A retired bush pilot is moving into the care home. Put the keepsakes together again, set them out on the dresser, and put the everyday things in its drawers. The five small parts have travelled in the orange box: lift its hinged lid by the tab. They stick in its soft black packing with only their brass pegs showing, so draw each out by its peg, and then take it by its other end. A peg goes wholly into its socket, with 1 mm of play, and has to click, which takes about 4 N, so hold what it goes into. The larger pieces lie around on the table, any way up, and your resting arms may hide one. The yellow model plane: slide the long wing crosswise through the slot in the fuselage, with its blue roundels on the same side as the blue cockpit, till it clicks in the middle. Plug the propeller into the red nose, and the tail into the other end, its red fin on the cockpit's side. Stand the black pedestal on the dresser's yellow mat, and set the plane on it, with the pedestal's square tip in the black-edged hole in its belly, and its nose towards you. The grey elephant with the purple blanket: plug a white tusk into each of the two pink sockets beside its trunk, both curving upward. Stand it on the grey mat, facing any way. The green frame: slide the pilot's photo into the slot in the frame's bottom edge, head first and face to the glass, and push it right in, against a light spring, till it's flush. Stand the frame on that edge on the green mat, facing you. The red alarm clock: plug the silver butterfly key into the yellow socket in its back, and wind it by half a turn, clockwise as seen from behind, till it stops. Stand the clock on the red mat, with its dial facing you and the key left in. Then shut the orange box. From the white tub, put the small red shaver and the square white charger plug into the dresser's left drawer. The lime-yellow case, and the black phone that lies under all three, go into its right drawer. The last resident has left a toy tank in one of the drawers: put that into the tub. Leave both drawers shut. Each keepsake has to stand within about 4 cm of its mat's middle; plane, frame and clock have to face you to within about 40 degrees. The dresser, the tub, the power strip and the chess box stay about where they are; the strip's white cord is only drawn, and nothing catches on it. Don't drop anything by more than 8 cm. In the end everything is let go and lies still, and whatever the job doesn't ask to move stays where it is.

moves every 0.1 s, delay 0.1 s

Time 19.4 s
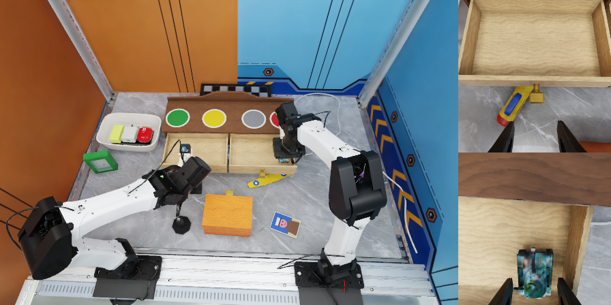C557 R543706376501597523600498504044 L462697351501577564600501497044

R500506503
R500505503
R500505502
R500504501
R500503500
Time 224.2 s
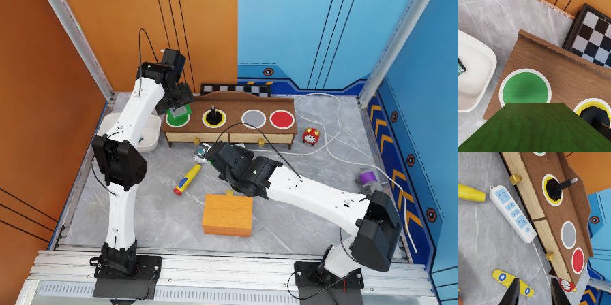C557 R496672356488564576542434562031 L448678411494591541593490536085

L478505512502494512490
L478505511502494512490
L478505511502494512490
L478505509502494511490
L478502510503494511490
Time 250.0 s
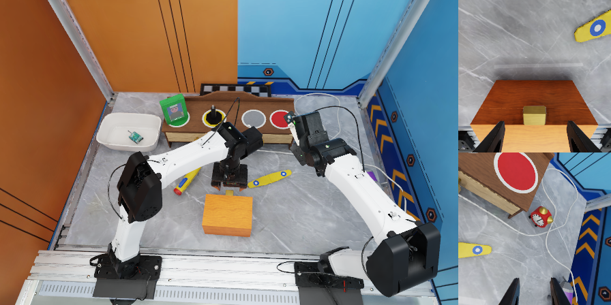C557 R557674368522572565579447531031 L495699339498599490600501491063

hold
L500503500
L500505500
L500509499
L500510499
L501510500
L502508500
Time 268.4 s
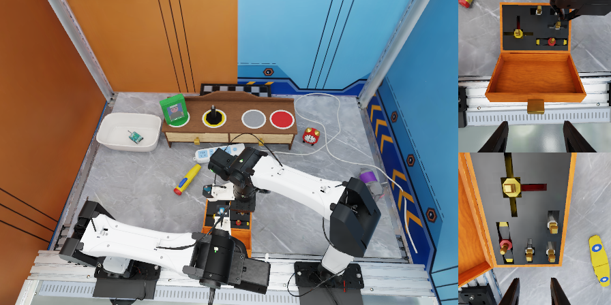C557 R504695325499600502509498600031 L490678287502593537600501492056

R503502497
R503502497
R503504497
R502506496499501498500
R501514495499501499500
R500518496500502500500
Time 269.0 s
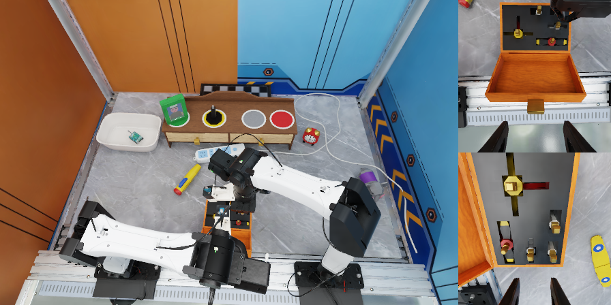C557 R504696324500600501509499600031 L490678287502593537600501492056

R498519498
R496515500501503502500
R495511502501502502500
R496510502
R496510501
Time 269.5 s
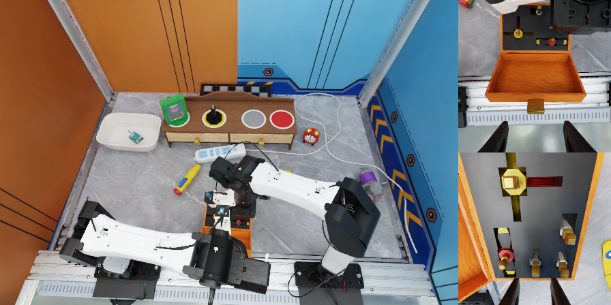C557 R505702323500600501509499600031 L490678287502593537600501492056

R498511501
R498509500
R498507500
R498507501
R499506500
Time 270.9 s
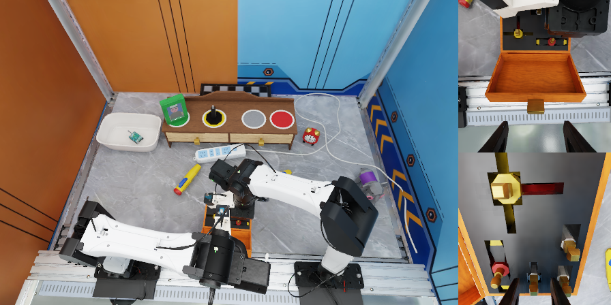C557 R504706323499600501510499600031 L490678287502593537600501492056

hold
hold
hold
hold
R500500500500500500470
R500500500500500500470
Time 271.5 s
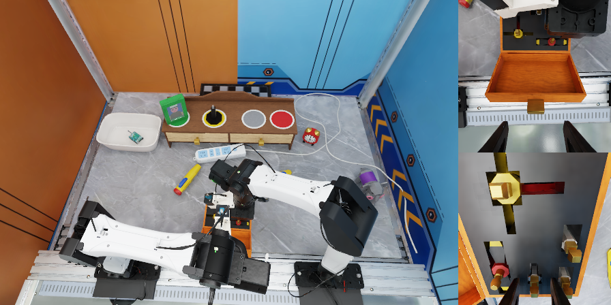C557 R504707323500600501510499599022 L490678287502593537600501492056

R500500500500500500489
R500500500500500500494
R500500500500500500494
R500500500500500500494
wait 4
R500492500
R500485500
R500473500500500501494
R500462501501500503494
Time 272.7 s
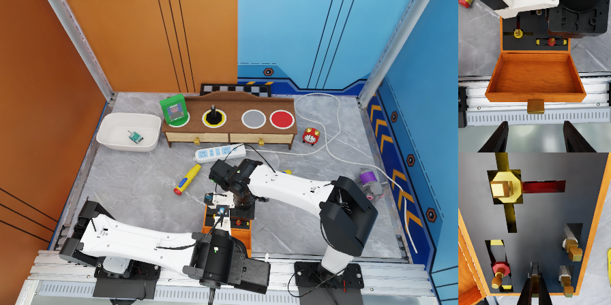C557 R504706323500600501510499599008 L490678287502593537600501492056

R500461503502498509494
R502462504504496515494
R501463506506493522494
R501468507508491526494
R498473508509490527494 L501500500
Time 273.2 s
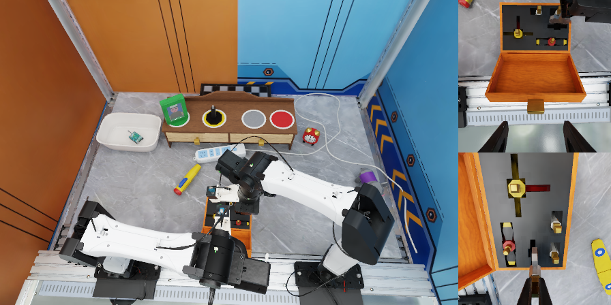C557 R506695324488599503509498600008 L490678287502593537600501492056

R493474510511490528494 L500499501
R488472513513490529494 L499495506496498497500
R486470514514490530494 L498490512493496495500
R485468515515491531494 L497482519487494490500
R484466515516491531494 L495473525483492484500
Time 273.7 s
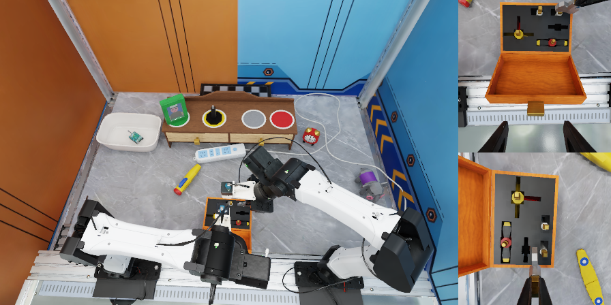C557 R508691325463592510504490599008 L490678287502593536600501492056

R483463515516492532494 L495467525481492480500
R482461515517492532494 L496467522480494478500
R483458515518493532494 L499471519480496478500
R483456514519493532494 L502475518480497478500
R483453514519493532494 L504476517480497477500
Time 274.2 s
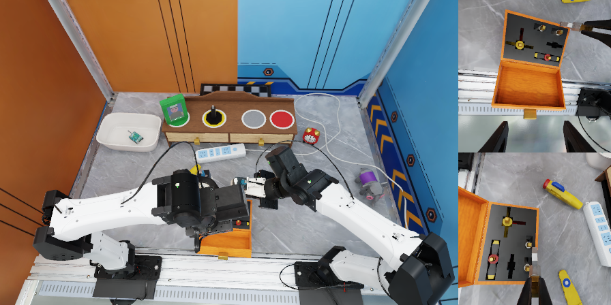C557 R506684330434572520505477597008 L486667302517597515598481511056

R484451513520493532494 L505475517480497475500
R485449512521494532494 L505473517482497474490
R486447510522494532494 L505471517483497473490
R486445509523495532494 L504470516484498472494
R487442510524495532494 L503469517485498470500
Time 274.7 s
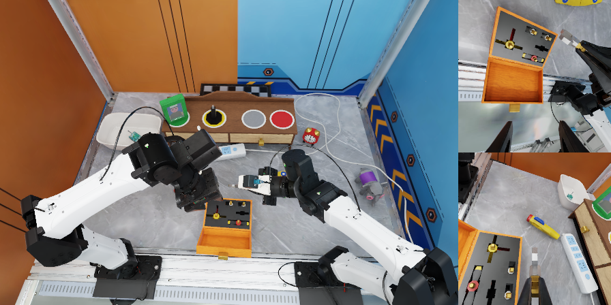C557 R503677333415544527510463593008 L484661313538593496589465530047

R488441509525496531494 L502467517486499469500
R490439509526497531494 L501466516487499469500
R491440509526498531494 L502469516487500469500
R494442508526499530494 L502470516488501468500
R498442506526500530494 L503474518487501468500
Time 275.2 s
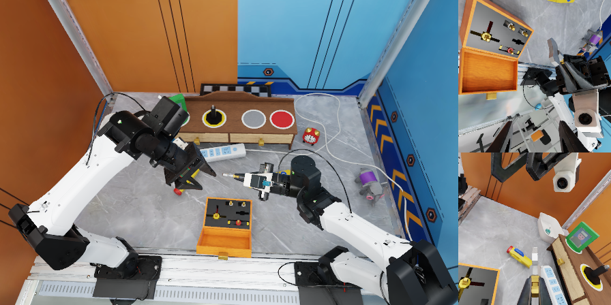C557 R498667336405512529520450584008 L482652324564576486572449547047

R501441502527500529494 L503478520487502468500
R503447499524500525494 L505483522486502469500
R505453497520501520494 L504486523486502469500
R506460495515501515494 L505486514491503475500
R506468496512501511494 L505487513492502476500
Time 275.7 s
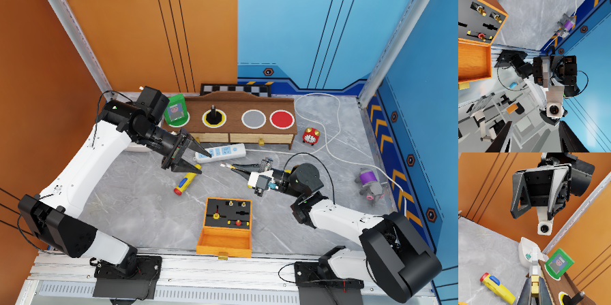C557 R497658338405485528531440574008 L480649335583551477553442562047

R505477497508501507494 L505487512493501477500
R504483499506502505494 L503490514493500479500
R504486499505502504494 L507492511495500483500
R504486500505502504494 L510492505497501486500
R504486499505502504494 L511491501498501489500
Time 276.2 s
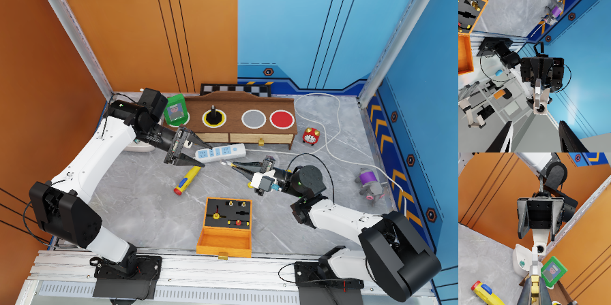C557 R497655338406480527533438571008 L482649340590535474543440568047

R504486500504502504494 L511491500499501490500
R504486500504502504494 L511490498499501491500
R504486500504502504494 L510490496500501491500
R504486500505502504494 L508487495501501492500
R504486499505502504494 L506485494502501492500
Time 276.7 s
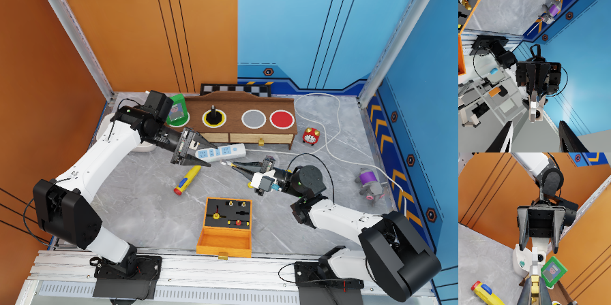C557 R497655338406480527533438571008 L485651341591532474540441570047

R504487500504502504494 L503484494502501493500
R504488500504502504494 L502486494501501493500
R503489500503502503494 L501487494501502493500
R503490500503502503494 L501488494501502494500
R503490501503502503494 L500488493501502494500
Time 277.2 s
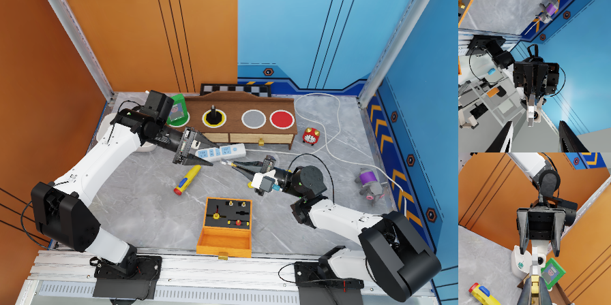C557 R497654337406479526534437570008 L486651341592531475539440570047

R503490501503502503494 L500488493501502494500
R503490501503502503494 L500488493501502494500
R503490501503502503494 L500488493501502494500
R503490501503502503494 L500488493501502494500
R503491501502502503494 L500489494501502494500
R503493501502502502494 L500492496501502496500
R502495501 L501496498500501497500
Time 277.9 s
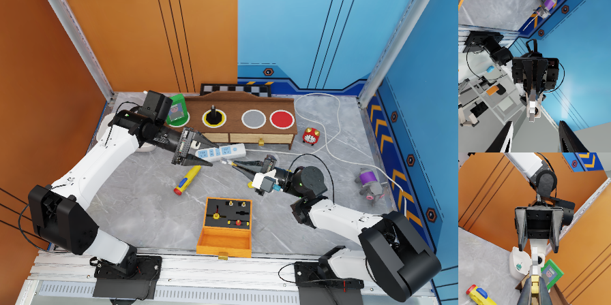C557 R497653337406477526535437569008 L486649340593528475538439569047

R502496501
R502496501
R502496501
R502496500
R502496501
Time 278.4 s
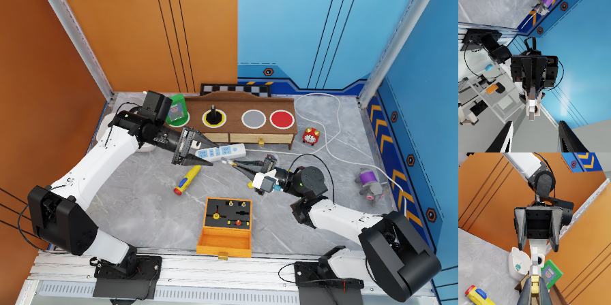C557 R498652337406477526535436569008 L487648340593526474537438569047

R501497501
R501498501
R501498501
R501498501
R501498501
R501498501
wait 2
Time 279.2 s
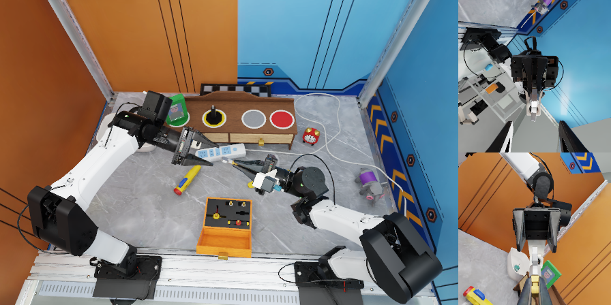C557 R498651337407476527536436568008 L487647340593525474536438569047

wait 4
L502501500501501500500
L504502500501502499500
L508503499502502498500
L511504499502502498500
L512505500501502498500
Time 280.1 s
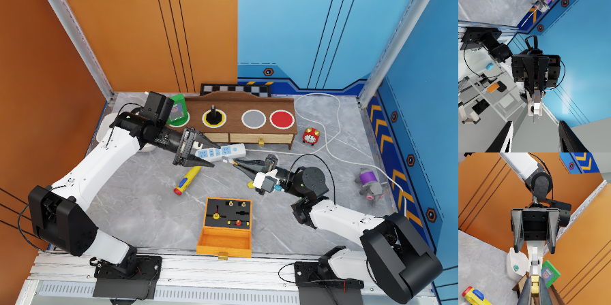C557 R498651337407475527537436568008 L488648339593525472537437568047

L511501501502501498500
L508499503502500498500
L507499502
L508499502
L508500501
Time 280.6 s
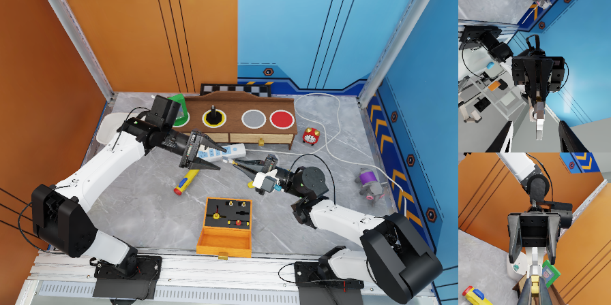C557 R498651337407476527537436568008 L491650338593523470538437567047

L506500502
L504500504
L502499505
L501500505
L501501504
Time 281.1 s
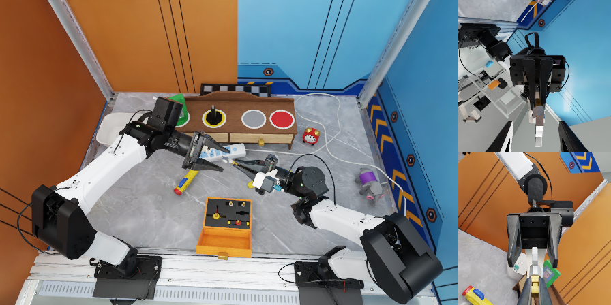C557 R498651337407476527537436568008 L493649337593522470537436567047

L500501504
L500501504
L500501504
L500501504
L500501504
L500501504
L500501504
L500501504
L500501504
L500501503
L500501503
L500500503
L500500503
L500500503
L500500503
L500500503
L500500502
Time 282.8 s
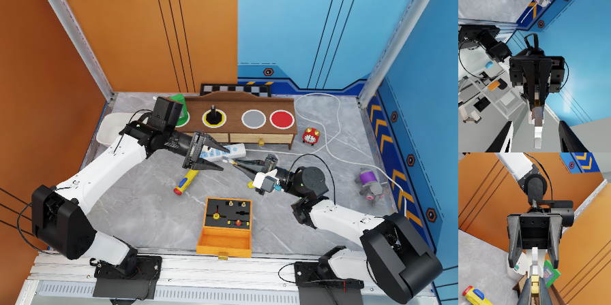C557 R498651337407476527537436568008 L493650337593523470537436567047

hold
hold
hold
L500499501501500499460
L500499501501500499460
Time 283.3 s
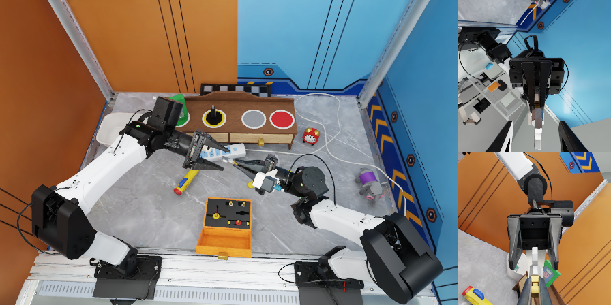C557 R498651337407476527537436568008 L493650337593523471537436567037

L500499500501500499473
L500500499500500500494
L500500499500500500495
L500501499500500500495
L500501499500500500495
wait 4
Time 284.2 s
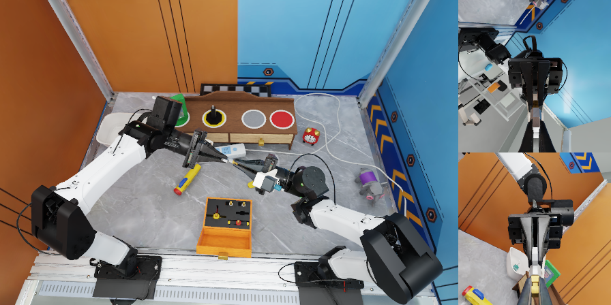C557 R498651338407476527537436568008 L493649338593523472536435567006

R500500500500500500522
R500500500500500500522
R500500500500500500517
hold
hold
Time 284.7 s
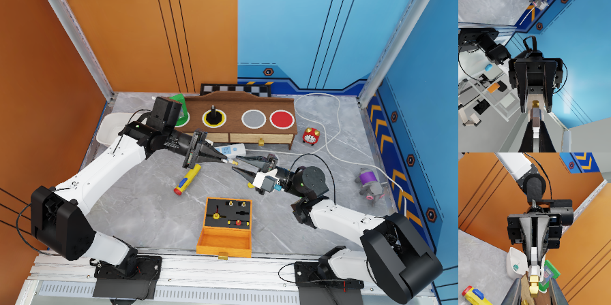C557 R498651338407476527537436568028 L493650338593523472536435567006

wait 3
R503501499
R507503498
R518507501499500499534
R527512504497501497534
R526518516493501494518
R518520524490500491500
R511523532488499489500
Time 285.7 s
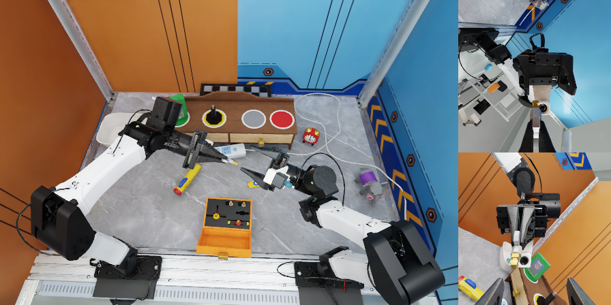C557 R507651342408476533540435565062 L493650338593523472536435567006

R510523537486500488500
R512525539485500488500
R514527538484500488500
R510526528485499491500
R513526526485499492500
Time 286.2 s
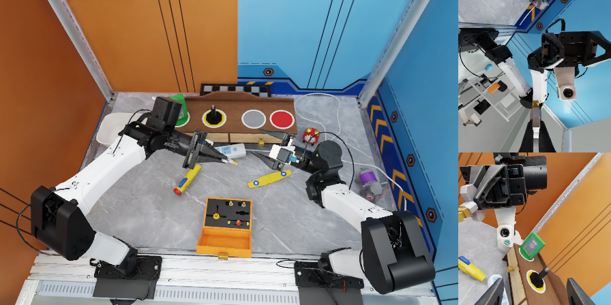C557 R513654357409490540537438569062 L493650338593523472536435566006

R516525526484499492500
R522523533484501492500
R517520524486500494500
R518523522485499495500
R521524522484499495500
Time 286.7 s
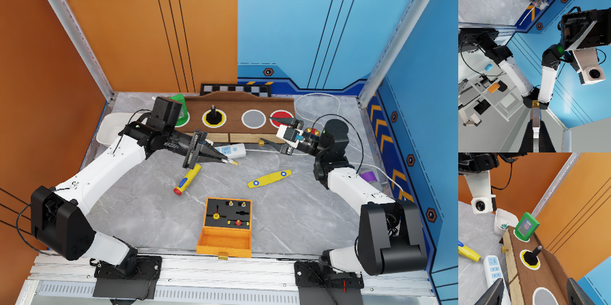C557 R522657370411501545537445575062 L493650338593523472536435566006

R527522528484500496500
R521519520486500497500
R521521517486499498500
R523522517485499498500
R530522523484500498500
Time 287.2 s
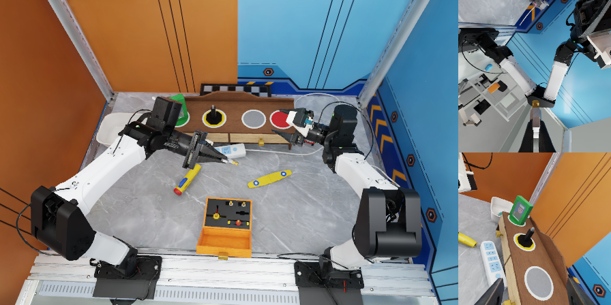C557 R532660380413510549539452579062 L493650338593523472536435567006

R524520516486499499500
R523522512485498500500
R524525511485498500500
R531525516484500501500
R525523510486499501500
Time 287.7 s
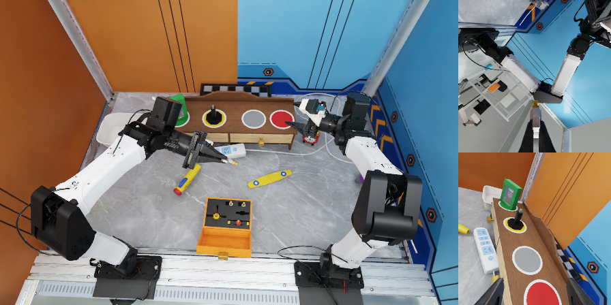C557 R544663390416518552542460582062 L493650338593523472536435567006

R524525507486499502500
R524527506485499502500
R530529510484500502500
R524526506486499503500
R522529503486499503500
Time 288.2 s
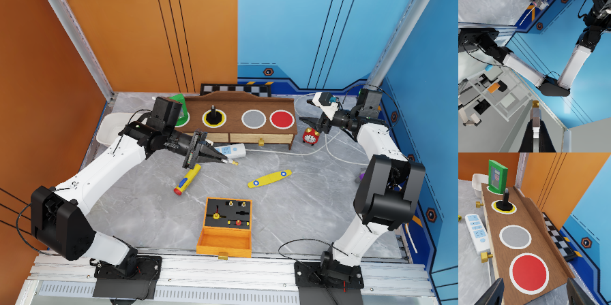C557 R557669397420526554546468583062 L493650338593523472536435567006

R522532501486498503500
R528535503485499503500
R523531500486499503500
R522533496486499503500
R521535495486499503500
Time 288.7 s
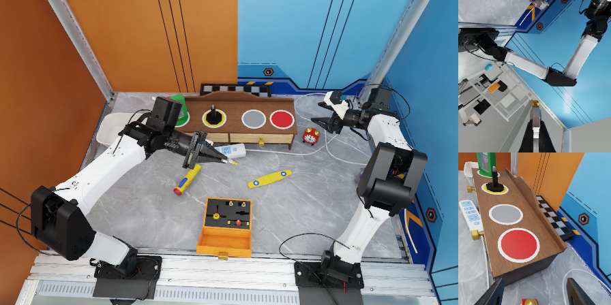C557 R569677402422533553548477585062 L493650338593523472536435567006

R526540497485499502500
R522536495486500502500
R521538490486499502500
R520538487486498502500
R524541489486498502500
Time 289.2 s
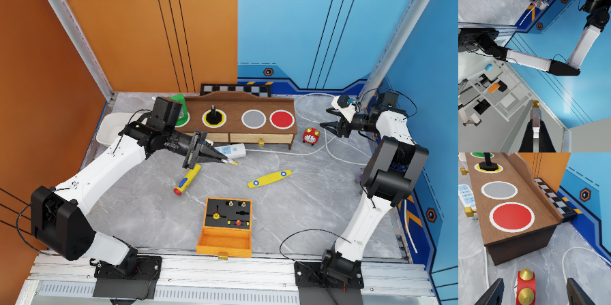C557 R579687403424540551548483586062 L493650338593523472536435567006

R519537488486499503500
R517538483486498503500
R513535482486497503500
R512534483487496503500
R511533482487497504500
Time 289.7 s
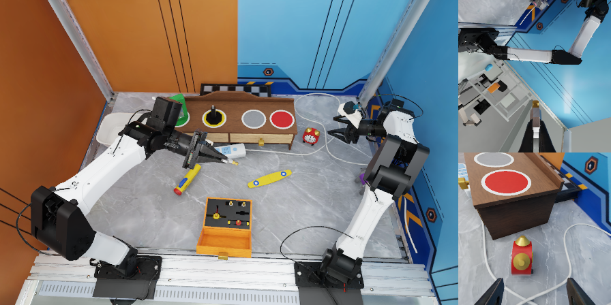C557 R589698402426548546547488587062 L493650338593523472536435567006

R505526482488498505500
R496522485490498506500
R490519489491498506500
R488519492492499507500
R488520492492499507500
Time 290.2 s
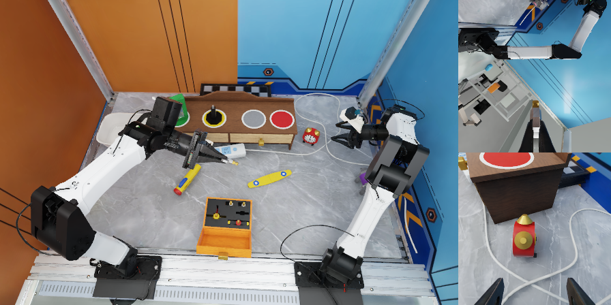C557 R593704400426552543545492589062 L493650338593523472536435567006

R488521493492499507500
R487521492492499507500
R485522493491500508500
R484521493491500508500
R485518493491500508500
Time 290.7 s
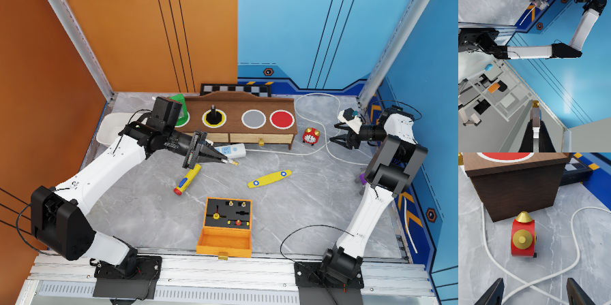C557 R592706401426553542545491589062 L493650338593523472536435567006

R487516492492500507500
R489516491492500507500
R490515490492500508500
R490513490492500508500
R490513490492500508500
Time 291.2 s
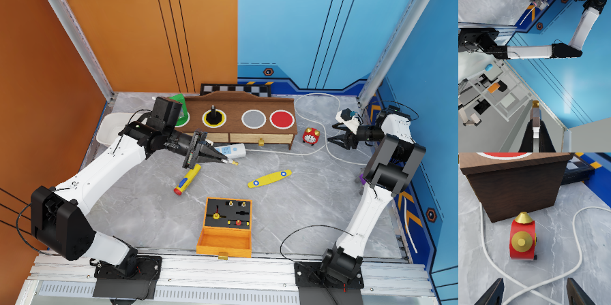C557 R591707401426553542545492589062 L493650338593523472536435567006

R490513490492500508500
R490513490492500508500
R490513490492500508500
R490513490492500508500
R491512491492500507500
R492507493494500506500
R494500496497500505500
R495496498499500504500
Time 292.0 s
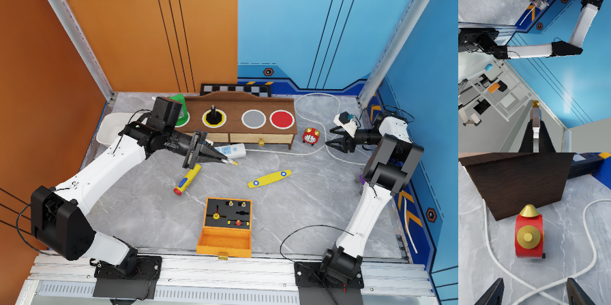C557 R589712400424552539545498589062 L493650338593523472536435567006

R496496498499500504500
R496496498499500503500
R497497498499500503500
R497497498499500503500
R497497498499500503500
R497497498499500503500
R497497498499500503500
R497497498499500503500
R497497499
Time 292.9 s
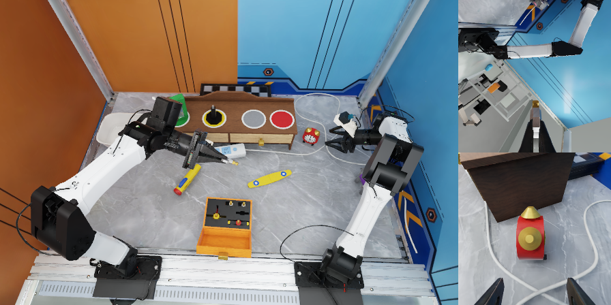C557 R589711399424552539545499589062 L493650338593523472536435567006

R498498499
hold
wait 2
R497501501
R495502501
R489506504
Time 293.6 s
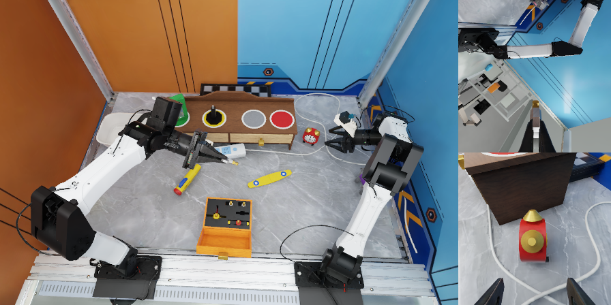C557 R588711399422550538545501589062 L493650338593523472536435567006

R486508506502500500500
R486507509504500499500
R488503510505500498500
R493498512506500498500
R496495512506501498500
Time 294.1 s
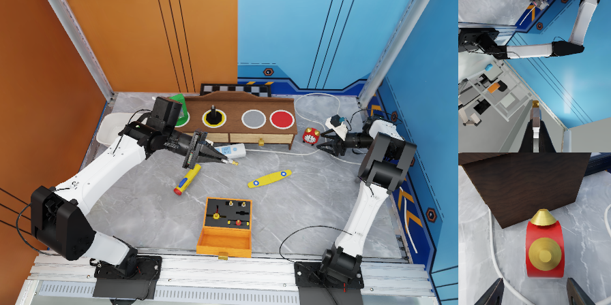C557 R582716399421550535544506590062 L493650338593523472536435567006

R497495511506501498500
R496496510505501498500
R498494509505501498500
R498493509505500498500
R499493509505500498500
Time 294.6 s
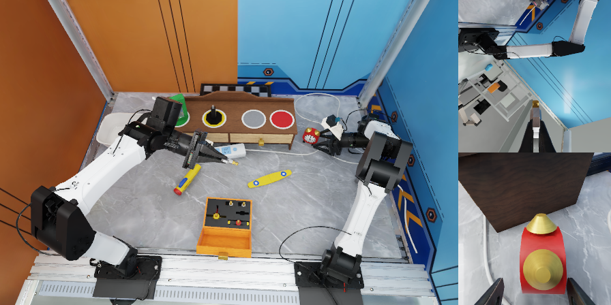C557 R579718401421550536544505590062 L493650338593523472536435567006

R500492508505500498500
R501492507505501498500
R502492507505501498500
R502492506505501498500
R502490506505500498500
